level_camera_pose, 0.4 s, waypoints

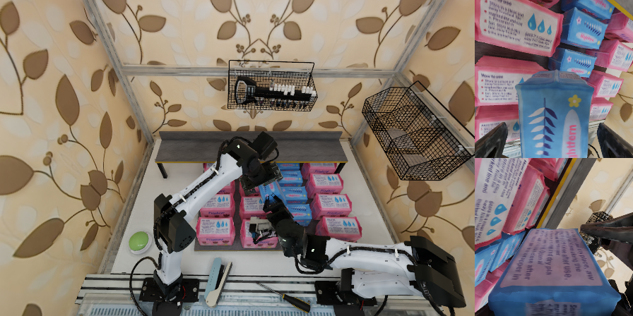R 130 674 370, -16 17 97, -48 -87 7, 71. L 103 647 418, 40 90 16, 87 -43 23, 92. Camera 882, 0 77 64, 100 0 0
R532668343484517597452413507071 L526662354540590516587457523092

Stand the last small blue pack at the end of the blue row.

R532668343484517597452413507031 L528666356540590518587457523092
